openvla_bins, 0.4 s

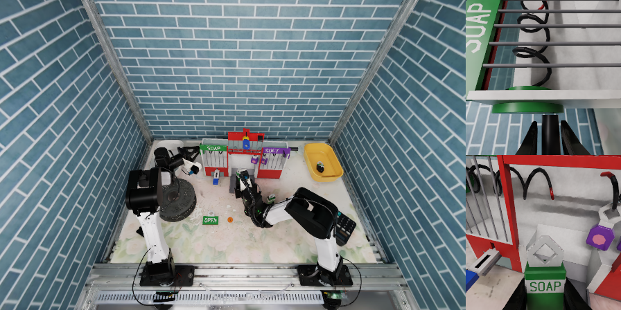R 40 108 929, -22 -64 73, 97 -21 11, 35. L -176 -23 971, 79 -45 42, -1 67 75, 25. Camera 893, 1 -64 -77

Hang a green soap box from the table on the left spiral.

126 121 139 127 129 127 0 128 128 128 128 128 128 68
